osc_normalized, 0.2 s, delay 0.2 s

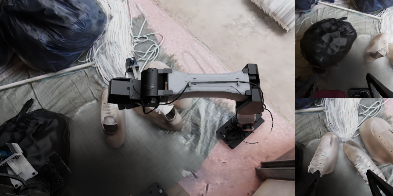R 306 35 202, 39 -4 -92, -36 -92 -12, 95. L 258 373 322, 51 3 -86, -2 -100 -5, 95. Camera 88 157 933, 24 -19 -95, -62 -78 0

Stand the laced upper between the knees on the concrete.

[0.016, 0.138, -0.052, 0.019, -0.033, -0.042, -1.00, 0.000, 0.000, 0.000, 0.000, 0.000, 0.000, -1.00]
